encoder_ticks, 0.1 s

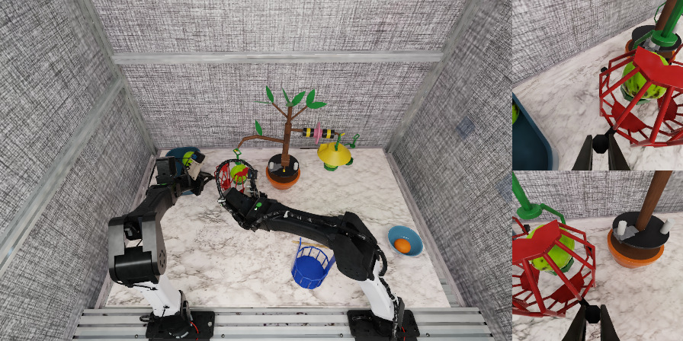R joints 59 126 105 -33 52 48, 383 83 159, 86 -9 -50, -11 -99 0, 14. L joints 8 98 63 -5 41 29, 458 256 161, 66 -57 -49, -65 -76 0, 14. Camera -123 70 887, 64 0 -77, 0 -100 -1
2724,3476,3239,1671,2638,2589,14,2141,3168,2767,1994,2514,2374,14

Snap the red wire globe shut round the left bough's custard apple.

2696,3460,3189,1765,2598,2506,0,2138,3222,2823,1975,2534,2400,0
